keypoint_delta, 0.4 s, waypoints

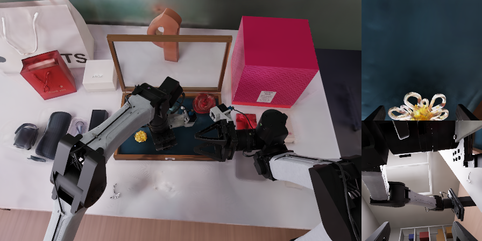R 48 628 274, -100 1 -7, 1 99 -11, 70. L -57 781 361, 7 100 2, 33 0 -95, 77. Camera 807, 0 88 48, 100 0 0

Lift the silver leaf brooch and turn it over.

R500500500500496501500504499 L484436478491501495501499507
